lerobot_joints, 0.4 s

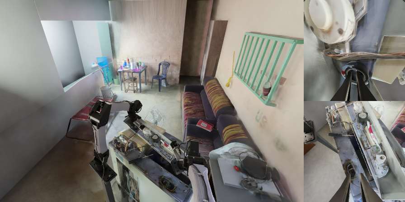R joints 31 69 55 -39 -24 -29, 229 -84 176, 23 63 -74, 93 -37 -3, 22. L joints 8 97 74 -50 -3 100, 365 374 104, 27 10 -96, -96 5 -26, 13. Camera -233 -323 855, 66 57 -49, 66 -75 0
{"right_j1.pos": 31.3, "right_j2.pos": 69.4, "right_j3.pos": 54.6, "right_j4.pos": -39.3, "right_j5.pos": -24.5, "right_j6.pos": -28.8, "right_grip.pos": 24, "left_j1.pos": 7.7, "left_j2.pos": 97.0, "left_j3.pos": 73.8, "left_j4.pos": -49.9, "left_j5.pos": -3.1, "left_j6.pos": 99.8, "left_grip.pos": 14}

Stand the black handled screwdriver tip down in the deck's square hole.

{"right_j1.pos": 31.3, "right_j2.pos": 69.4, "right_j3.pos": 54.6, "right_j4.pos": -39.3, "right_j5.pos": -24.5, "right_j6.pos": -28.8, "right_grip.pos": 24, "left_j1.pos": 7.7, "left_j2.pos": 97.4, "left_j3.pos": 74.8, "left_j4.pos": -50.7, "left_j5.pos": -3.4, "left_j6.pos": 99.9, "left_grip.pos": 12}
